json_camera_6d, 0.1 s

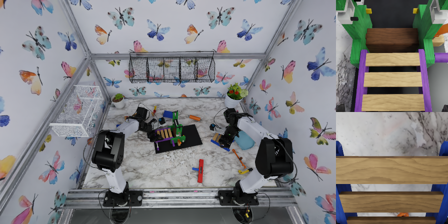R 352 183 881, -1 62 78, 58 -64 51, 83. L -49 133 913, 70 34 63, 21 75 -63, 94. Camera 881, 0 -63 -78
{"right": {"position": [0.352, 0.183, 0.881], "rotation": [-0.815, -0.456, 0.357, 0.579, -0.636, 0.511], "gripper": 0.083}, "left": {"position": [-0.049, 0.133, 0.913], "rotation": [0.686, -0.571, -0.450, 0.209, 0.748, -0.630], "gripper": 0.094}}

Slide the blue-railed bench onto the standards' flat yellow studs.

{"right": {"position": [0.352, 0.160, 0.907], "rotation": [-0.839, -0.413, 0.354, 0.544, -0.642, 0.540], "gripper": 0.041}, "left": {"position": [-0.049, 0.133, 0.913], "rotation": [0.687, -0.571, -0.450, 0.209, 0.748, -0.630], "gripper": 0.095}}
